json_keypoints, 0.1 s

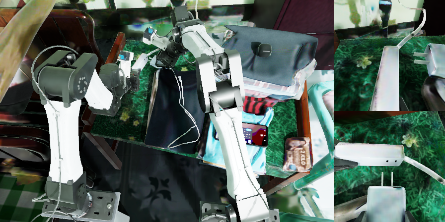R 534 56 110, 19 57 -80, 95 -31 1, 43. L 506 151 75, 90 -25 -37, -26 -97 4, 20. Camera -67 -70 794, 48 10 -87, 11 -99 -5
{"right": {"points": [510.9, -12.0, 206.4, 503.9, 65.9, 110.1, 563.9, 46.2, 110.4]}, "left": {"points": [398.7, 181.7, 118.4, 501.1, 132.1, 75.3, 511.3, 170.5, 73.8]}}

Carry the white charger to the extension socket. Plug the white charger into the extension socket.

{"right": {"points": [513.6, -13.0, 219.2, 521.6, 60.5, 122.7, 559.0, 47.4, 124.0]}, "left": {"points": [398.6, 180.2, 140.0, 506.5, 138.3, 106.5, 512.0, 157.6, 106.3]}}
